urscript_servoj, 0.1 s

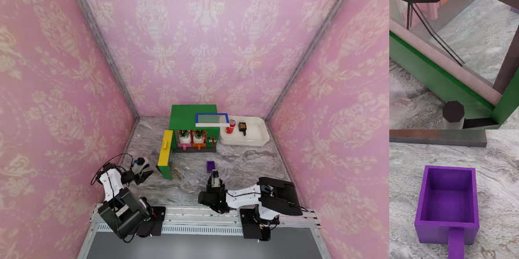R joints 81 93 33 -8 62 63, 189 -69 60, 89 3 -46, 6 -100 5, 36. L joints 46 66 40 -72 59 100, 200 305 150, 56 -66 -51, -76 -65 1, 47. Camera -100 40 889, 63 2 -78, 2 -100 0
servoj([1.4086, 1.6269, 0.5732, -0.1328, 1.0774, 1.0991]) # right
rq_move(155) # right
servoj([0.8085, 1.1566, 0.6958, -1.2603, 1.0371, 1.7523]) # left
rq_move(125) # left

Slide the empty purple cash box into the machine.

servoj([1.4058, 1.6776, 0.5421, -0.0197, 1.1228, 1.1133]) # right
rq_move(154) # right
rq_move(124) # left
